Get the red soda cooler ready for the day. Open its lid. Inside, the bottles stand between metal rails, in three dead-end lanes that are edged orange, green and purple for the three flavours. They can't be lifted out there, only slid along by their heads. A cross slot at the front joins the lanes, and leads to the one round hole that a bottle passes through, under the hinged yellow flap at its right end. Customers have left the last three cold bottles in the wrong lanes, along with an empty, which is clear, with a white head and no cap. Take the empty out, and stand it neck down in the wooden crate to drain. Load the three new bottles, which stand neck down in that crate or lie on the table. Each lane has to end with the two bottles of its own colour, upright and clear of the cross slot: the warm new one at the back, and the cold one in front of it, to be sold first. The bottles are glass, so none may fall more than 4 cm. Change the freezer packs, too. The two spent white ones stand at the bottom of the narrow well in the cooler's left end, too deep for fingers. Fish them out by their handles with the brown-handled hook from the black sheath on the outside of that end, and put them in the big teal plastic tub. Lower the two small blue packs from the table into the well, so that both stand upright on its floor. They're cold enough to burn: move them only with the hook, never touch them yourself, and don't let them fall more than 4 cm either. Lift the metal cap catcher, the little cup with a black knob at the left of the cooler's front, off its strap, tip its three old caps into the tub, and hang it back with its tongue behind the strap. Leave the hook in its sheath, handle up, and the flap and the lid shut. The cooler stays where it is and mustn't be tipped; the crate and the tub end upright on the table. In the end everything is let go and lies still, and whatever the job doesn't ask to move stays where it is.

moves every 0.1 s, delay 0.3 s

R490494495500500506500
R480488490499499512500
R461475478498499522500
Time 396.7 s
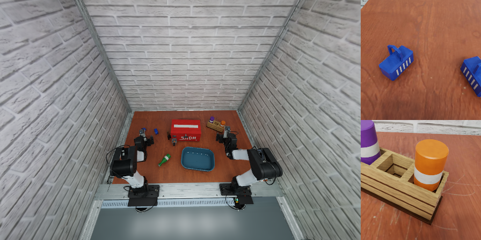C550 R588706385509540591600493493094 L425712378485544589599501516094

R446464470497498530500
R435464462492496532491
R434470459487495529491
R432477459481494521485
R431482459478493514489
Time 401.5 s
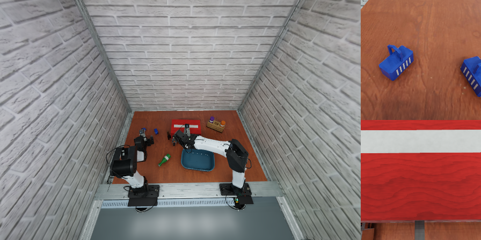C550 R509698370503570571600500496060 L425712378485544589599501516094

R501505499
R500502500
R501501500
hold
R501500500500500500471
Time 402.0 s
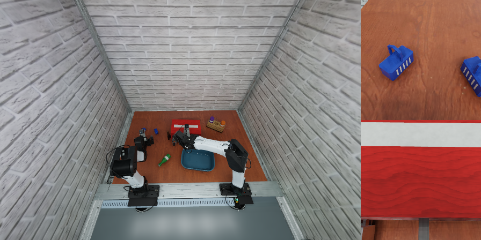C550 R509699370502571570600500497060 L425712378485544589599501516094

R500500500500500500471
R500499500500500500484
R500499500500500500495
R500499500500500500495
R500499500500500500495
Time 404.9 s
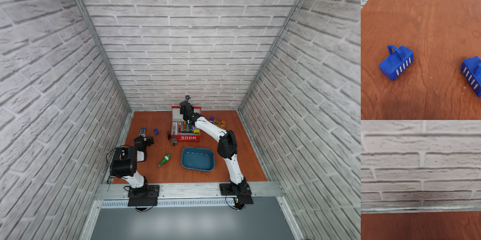C550 R510663423502533594600500498036 L425712378485544589599501516094

R499498502
R499498501
R499498501
R500498501
R500497500
R500497500
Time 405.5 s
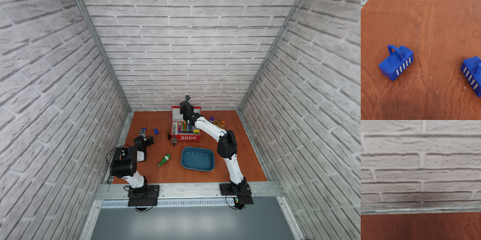C550 R510663424502533595600500498036 L425712378485544589599501516094

R500497500
R501497500500500500522
R502497500500500500522
R501498499500500500514
R501499499
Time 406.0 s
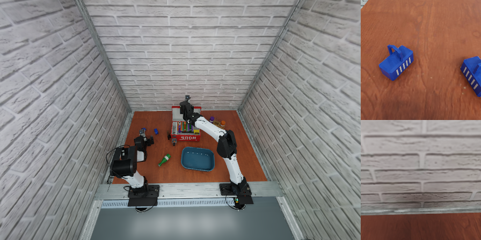C550 R510663424502532595600500498039 L425712378485544589599501516094

hold
R501499499
R499495488
R497492477
R498490464499500500500
R496481453499499502500
R498486443494498504500
R503494440490499506500
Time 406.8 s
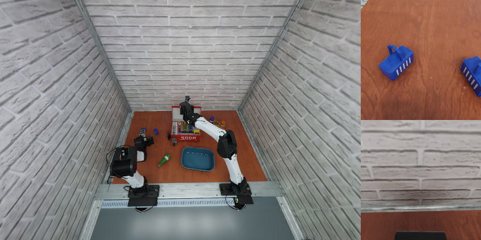C550 R511665422503534594600498497057 L425712378485544589599501516094

R509511433484500505495
R512526426479501504495
R512536422476501503494
R512540421475501502500
R512537430477502502500
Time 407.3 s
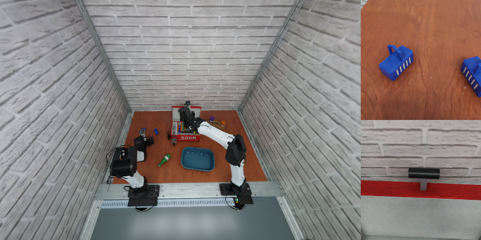C550 R510664402500544590600499500054 L425712378485544589599501516094

R513532438480503502500
R511524452485503502500
R510517462488503502500
R508509475492502502500
R507503484495502502500
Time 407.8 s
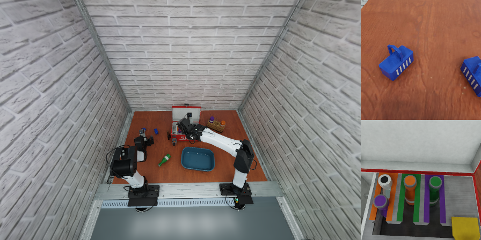C550 R513676377501565576600498500050 L425712378485544589599501516094

R506500488497501502500
R505499490
R504498491
R504498491
R503498492
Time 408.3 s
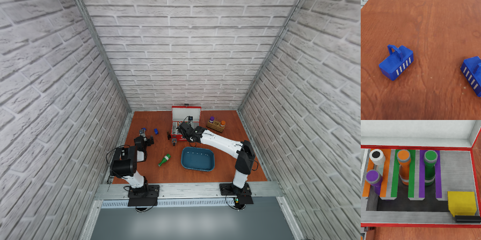C550 R515680372503570571600499498050 L425712378485544589599501516094

R501499495
R500501497
R500502499
R500502500
hold
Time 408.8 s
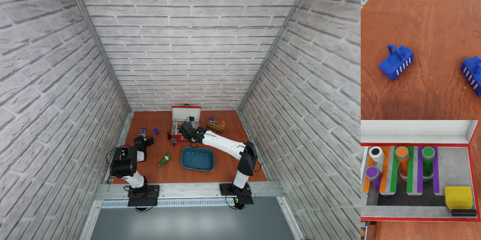C550 R516679370502571570600500497050 L425712378485544589599501516094

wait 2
R509507504496500499500
R518513507493500498500
R532523511486500498500
R544530514482500499500
R539528512482499500500
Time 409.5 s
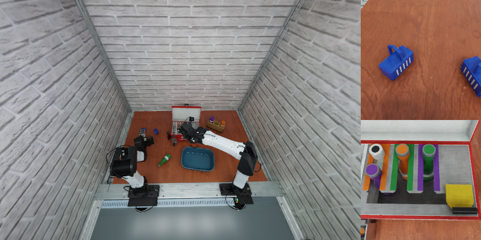C550 R516680369501572569600500498050 L425712378485544589599501516094

R529524507484497502500
R513522507489496502500
R503524508493495502500
R500525510496496501500
R498526514498497501500
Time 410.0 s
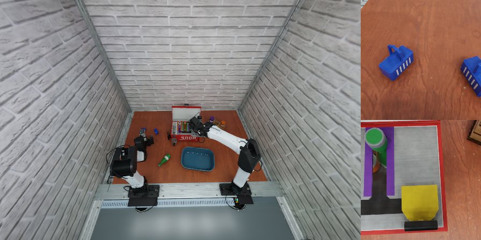C550 R532690375505584554600499493050 L425712378485544589599501516094

R497521512498497500500
R497516510
R498511508
R498509507
R499509506
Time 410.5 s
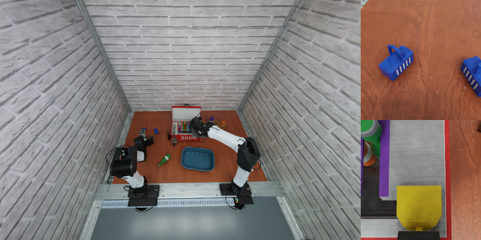C550 R532696377502587550600500496050 L425712378485544589599501516094

R500508505
R500504504
R500501502
hold
R499499500501500500479
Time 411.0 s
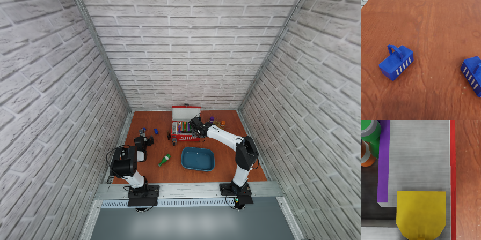C550 R532698378501587549600500497050 L425712378485544589599501516094

R500499500501500500479
R500499500500501500488
R502500500500501499495
R502499500500501499495
R502499500500501499495
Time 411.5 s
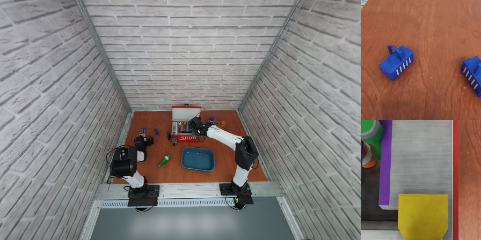C550 R531698378501587549600501498034 L425712378485544589599501516094

R502492505500501499505
R502484509
R502478518
R502476525
R502484530
R502492530
R502502529
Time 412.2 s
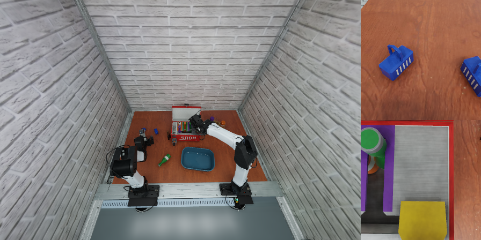C550 R531693382501587549600500498033 L425712378485544589599501516094

R502508528
R501511522
R501512517
R501507509
R500504504
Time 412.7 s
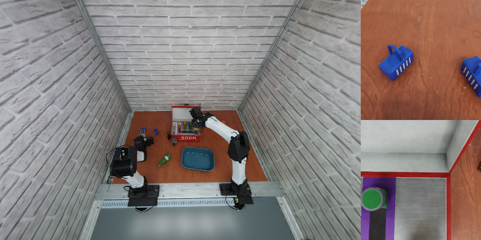C550 R532692395501587550600500498033 L425712378485544589599501516094

R500501502
hold
hold
hold
hold
hold
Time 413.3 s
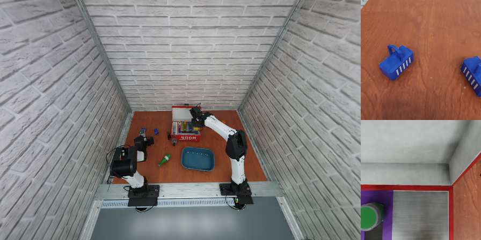C550 R532694398501587549600500498034 L425712378485544589599501516094

hold
hold
R500501501501500500514
R500500501501500500514
R500500501501500500510
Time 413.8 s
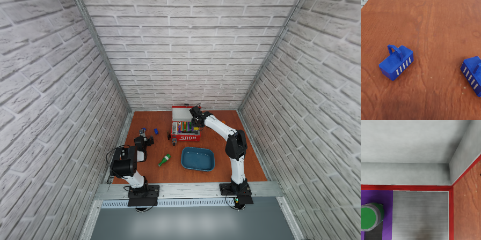C550 R532694398501588548600500497033 L425712378485544589599501516094

hold
hold
hold
R499490492 L511493497498502499500
R498481485 L522487493496505498500
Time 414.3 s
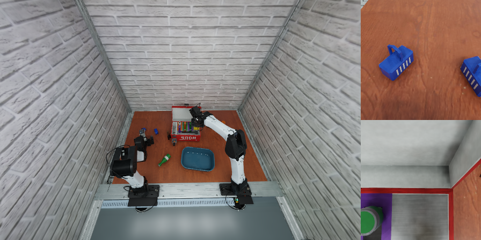C550 R532695399502587549600500497047 L425712378485544589599501516094

R499471476502493502500 L539474488494508497492
R500461468506488504500 L547466484492510496492
R498453458512478508500 L552466481487511496477
R497451455517471510500 L551472478482511496481
R496454456523467510500 L552479475476510498471
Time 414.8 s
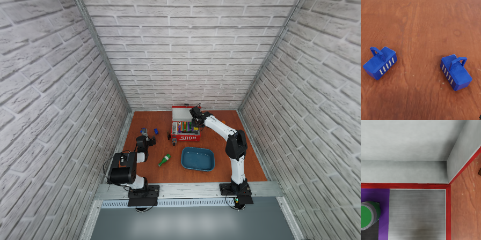C550 R533694396502587549600499499047 L434707377492546589600500509089

R494454460528465510500 L552484473472509500480
R489458467529467510500 L551486477469503502485
R487461474529470509500 L547487482468498503495
R485466483524477508500 L534500489470493506500
R486471489519482507500 L519512491472489509500
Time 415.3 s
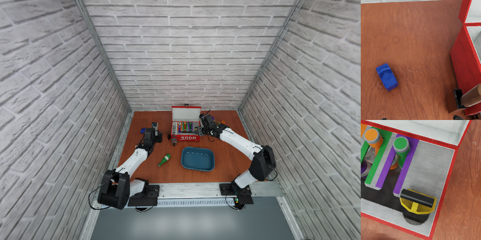C550 R536683376477577559595504532047 L459688373511558581599496489048

R488476495514488506500 L502524493479489509500
R490481498509492505500 L493525497485490508500
R492484498506494504500 L490518497492493505500
R493486498504495504500 L492507499496495503500
R494487497504496504500 L494499501499496501500
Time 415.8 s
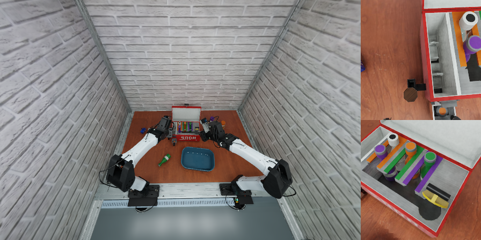C550 R535677370460562567585499552047 L475686374507578562600497492045

R495487497503497504500 L495497501500497501500
R496488497503498504500 L496497501
R498492498502498503500 L496497501
R498497499 L497497501
L498498501
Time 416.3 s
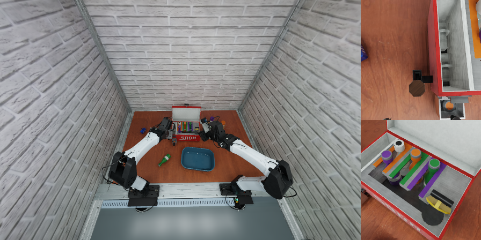C550 R534675370456559568584499555047 L473690373503582558600499496045

R500503499
R501502500
R501502501
hold
hold
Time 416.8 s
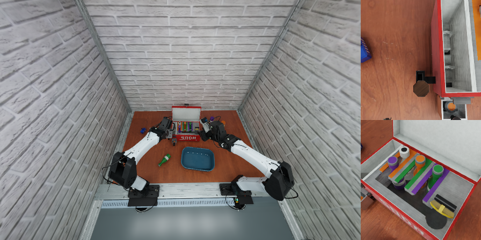C550 R533673369454557568583500556047 L473689373502581558600500497045

L501507506
L502514512
L503522517
L503525521
L502522520
L502520517
L502514511
L502510505
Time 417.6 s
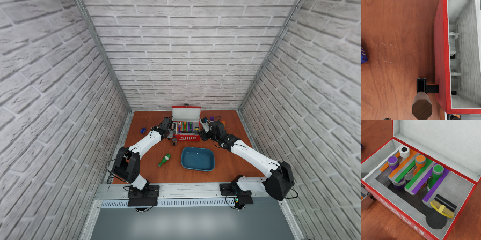C550 R533673369454557568583500556047 L473695377500582557600501499045

L502508500499503500500
L502508498499503500500
L501509498498503500500
L501509498498503500500
L501508498
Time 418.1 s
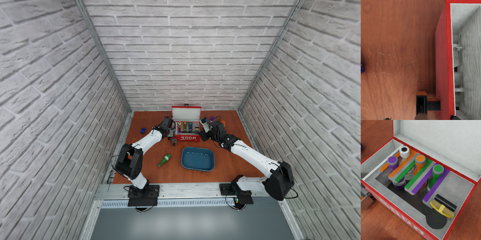C550 R533673369454557568583500556047 L473697381500581558600500500045

L500506498
L500503499
hold
hold
hold
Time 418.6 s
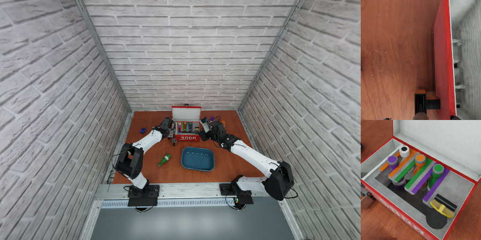C550 R533674369454557568583500556047 L473699381501582557600500497045

L500500499500499500460
L500500499500499500460
L500500500500499500477
L500500499500499500487
L500500500500499500487
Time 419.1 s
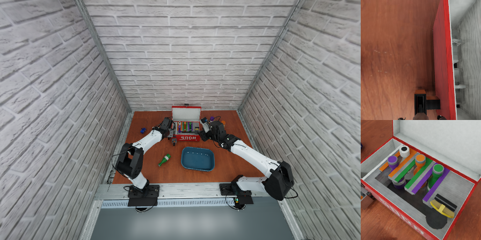C550 R533674369454557568583500556047 L473699381502582557600500497019

L500500500500499500487
hold
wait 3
L499489500
L499479500
L499464500
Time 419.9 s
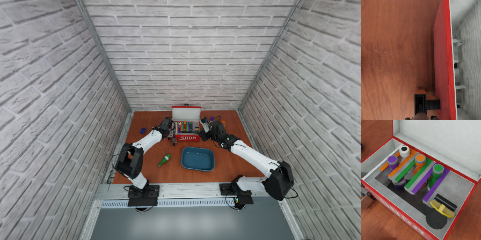C550 R533674369454557568583500556047 L473699381502582557600500498014

L500450501
L500452500
L499458497
L498471497
L498477497
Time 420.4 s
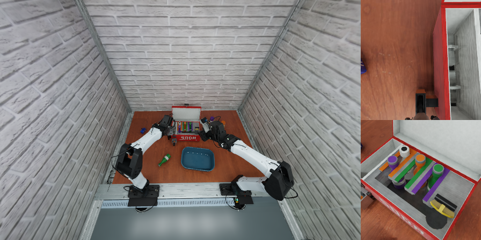C550 R533674369454557568583500556047 L473692382501583556600501498014

L498481497
L499481498503501499490
L500481499504501499490
L500481499504501499490
L500482499504501499490
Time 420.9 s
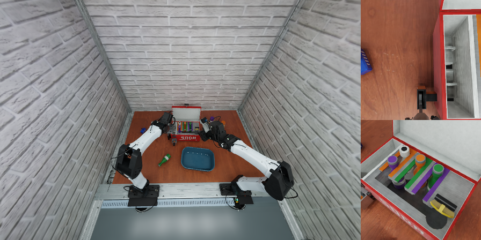C550 R533674369454557568583500556047 L473688381500584554600501498015

L500486500503500499490
L500493501
hold
L500503501
L501503501
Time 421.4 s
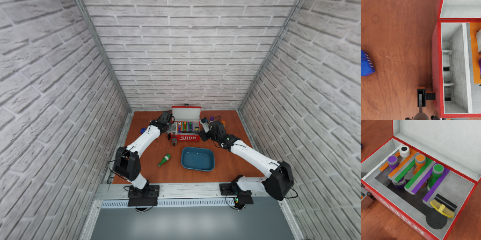C550 R533674369454557568583500556047 L473683381501582557600500498015

L500502501
L500502501
L500502501
L501502501
L501502501
L501502501
L500502501
L502490501500499500490
L504478501500497500490
L508469501500496500490
L512469500499496500490
L519486496496499501490
L525500494494500502490
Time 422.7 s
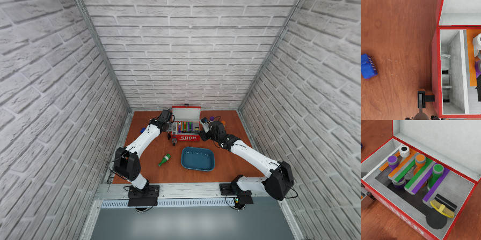C550 R533674369454557568583500556047 L473678382501581559600500499015

L526511493494501502490
L525514494494502502490
L513510496496500501490
L505505498
L500503498
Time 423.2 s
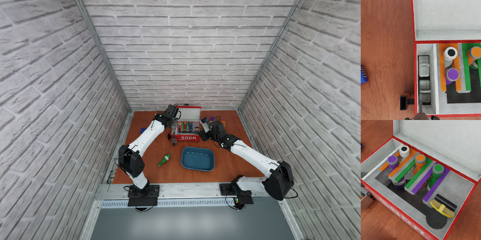C550 R533674369454557568583500556047 L483671383502580560600500497015

L500502499
L500502498
L500502498
L501502499
L501502499
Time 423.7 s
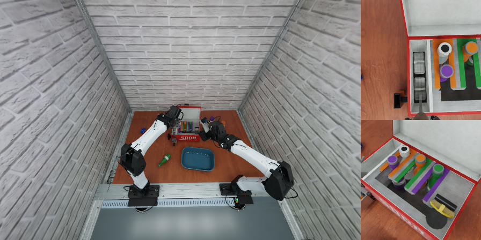C550 R533674369454557568583500556047 L485672383502581558600500496015

L501502500
L500502500
hold
hold
hold
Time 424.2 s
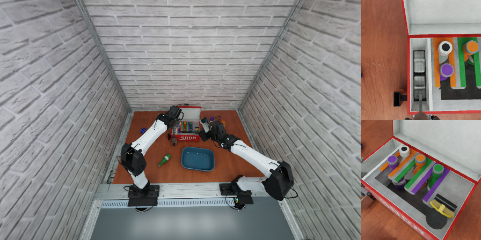C550 R533674369454557568583500556047 L485672382501582558600500497015

hold
L500510499501500500490
L500519499503500500490
L500533498504500500490
L499537496506500499490
L501525500509500497490
L502513504511500495490
L503506506510500495490
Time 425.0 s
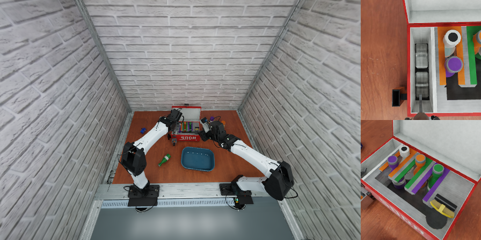C550 R533674369454557568583500556047 L485683381499583555600503497015

L502504507509500496490
L501502507507500496490
L500503507506500497490
L499502505505500498490
L499502502503500499490
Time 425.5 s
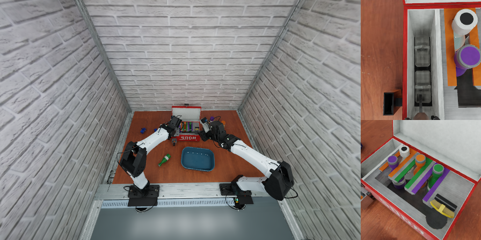C550 R533674369454557568583500556047 L485694381499581559600502498015

L498502499
L497502499
L496502499
L496502499
L497502498
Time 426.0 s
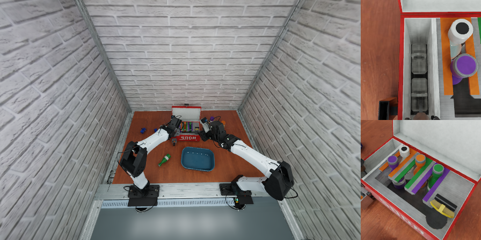C550 R533674369454557568583500556047 L485694383501578562600501498015

L498502497
L498502497
L498502497
L498502497
L499502497
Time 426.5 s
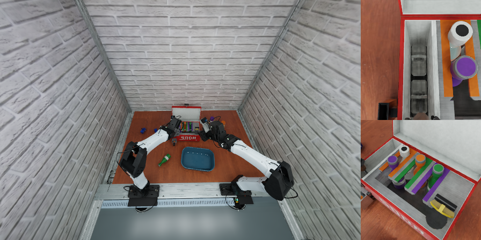C550 R533674369454557568583500556047 L485694383501577564600500498015

L499502497
L498500499500500501490
L498498501501500500490
L498496503503499500490
L498495506504498500490
L498495506503498500490
L498495506503498500490
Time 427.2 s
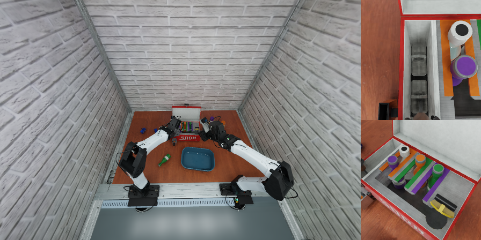C550 R533674369454557568583500556047 L485694383502577564600500498015

L499495506503499500490
L499495506503499500490
L499495505503499500490
L499495505503498500490
L500495505503498499490
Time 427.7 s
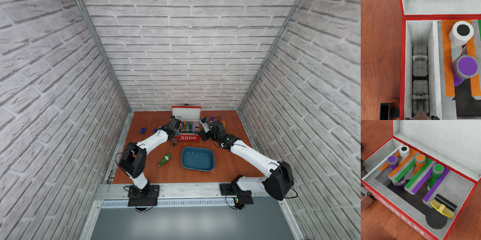C550 R533674369454557568583500556047 L485694383501577564600501498015

L501495505502499499490
L502495504
L502496504
L502496503
L502496503
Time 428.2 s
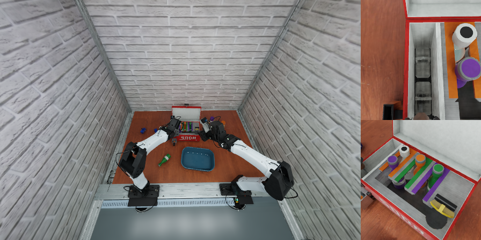C550 R533674369454557568583500556047 L484694383499576565600502499015

L502497502
L502497502
L502497502
L502497502
L502499501
hold
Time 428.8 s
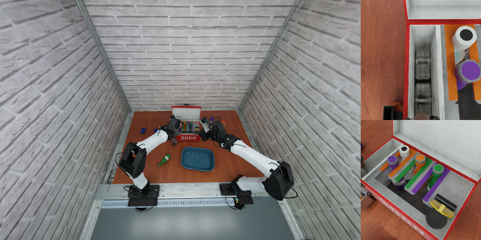C550 R533674369454557568583500556047 L484693384500575566600501499015

L500502499
L500502499
L500502499
hold
L500502499
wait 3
L501497502498501500490
L501493505497501500490
L501488507496501500490
L501486506495502500490
L500479499495502501490
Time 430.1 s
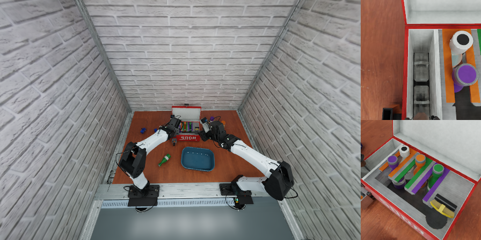C550 R533674369454557568583500556047 L485692385500575566600500499015

L500472494496502502490
L500465492497502502490
L499461492497502502490
L498460492497502502490
L498460492497502503490
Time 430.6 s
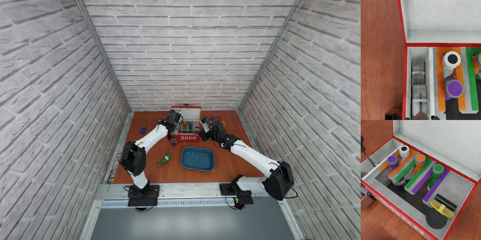C550 R533674369454557568583500556047 L485682388502576565600498499015

L498471491496502503490
L497482491495502504490
L496498491494501505490
L498506492494502504490
L499508494495502504490
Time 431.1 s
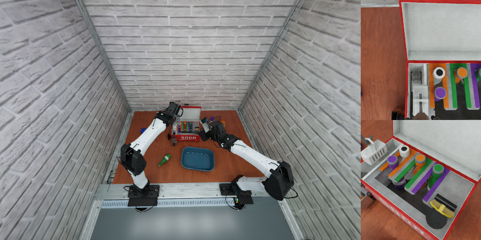C550 R533674369454557568583500556047 L486663388503574567600497499015

L499505496497501503490
L501503497
L500500498
hold
hold
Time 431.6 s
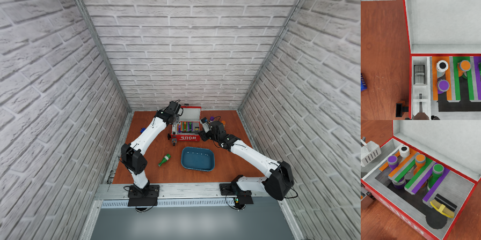C550 R533674369454557568583500556047 L485664386502578563600499499015

hold
hold
hold
hold
hold
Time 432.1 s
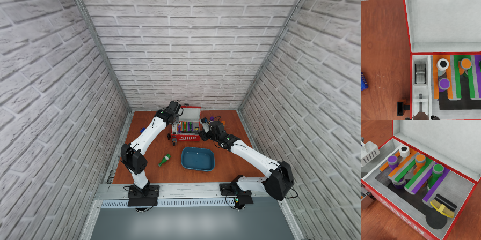C550 R533674369454557568583500556047 L485664386501578562600500498015

hold
R511500503500503500500 L504491493501503500490
R521500507500506500500 L508483485501507500490
R542500513500513500500 L517471472501512500490
R556500516500517500500 L523461461501516499490
R569499518500520500500 L531459450501521498490
R573498518500522500500 L536463442500524497490
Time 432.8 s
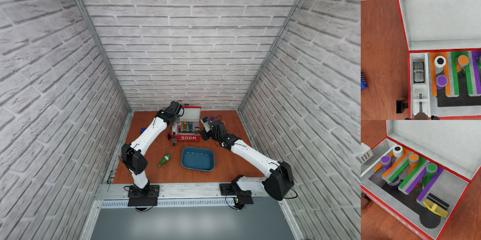C550 R537674371457558569585500553047 L487663384502578562600502494015

R572499518500521500500 L544478434500527498490
R569500516500520500500 L551491431499529498490
R558499513500517501500 L557505431498529499490
R548499512501514501500 L558516434498528499490
R532499510501510500500 L559524441499525498490
